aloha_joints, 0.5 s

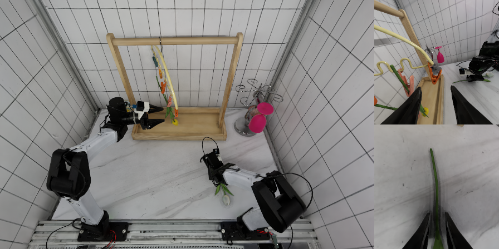R joints 31 83 33 -18 24 24, 271 -224 17, 50 -19 -85, -2 -98 20, 25. L joints -12 101 73 23 68 23, 405 59 307, 15 -99 -1, -94 -14 -31, 53. Camera -134 -53 879, 64 0 -76, -1 -100 0
[-0.211, 1.763, 1.278, 0.401, 1.193, 0.397, 0.57, 0.543, 1.444, 0.574, -0.319, 0.423, 0.417, 0.26]

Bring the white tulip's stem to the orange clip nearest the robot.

[-0.211, 1.763, 1.278, 0.401, 1.193, 0.397, 0.58, 0.532, 1.470, 0.540, -0.300, 0.397, 0.401, 0.13]
